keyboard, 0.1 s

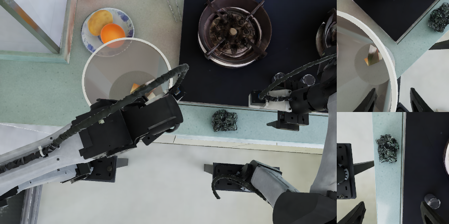R 272 648 125, -29 96 1, 7 1 100, 80. L -39 623 109, 20 92 35, 64 15 -76, 50. Camera 816, 0 98 18, 100 0 0

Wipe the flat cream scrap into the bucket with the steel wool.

L> a10 r2 s1
